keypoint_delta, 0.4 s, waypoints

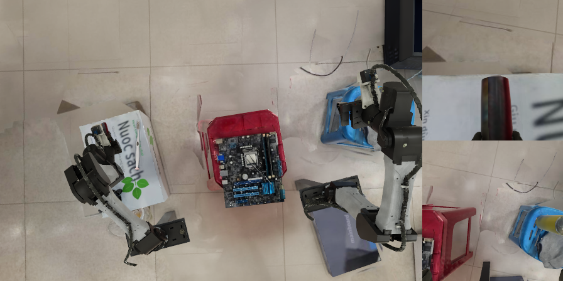R 395 1029 144, -10 88 46, 97 -1 23, 93. L -411 1511 80, -20 69 70, 96 -1 28, 22. Camera 1794, 0 100 4, 100 0 0

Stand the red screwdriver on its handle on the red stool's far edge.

L595374545511526470526535465
